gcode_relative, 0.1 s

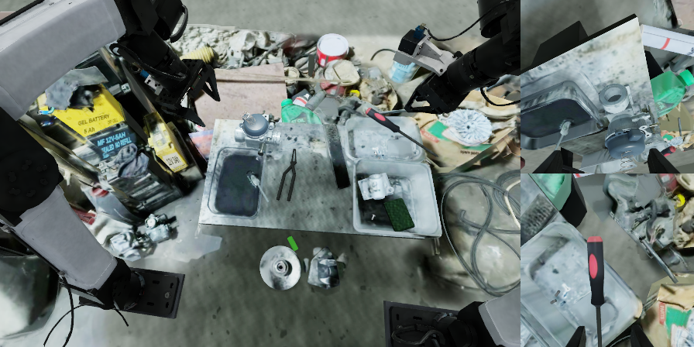R 425 -244 122, 21 27 -94, 79 -62 -1, 34. L 371 185 130, -2 -38 -93, 93 -35 12, 65. Camera 57 3 562, 38 11 -92, 12 -99 -7

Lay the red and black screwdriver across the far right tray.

T1 G91 G1 X0.2 Y-0.3 Z-0.9 A0.2 B0.2 C-0.1 S34.7
T2 G91 G1 X0.0 Y0.0 Z0.0 A0.0 B0.0 C0.0 S65.2
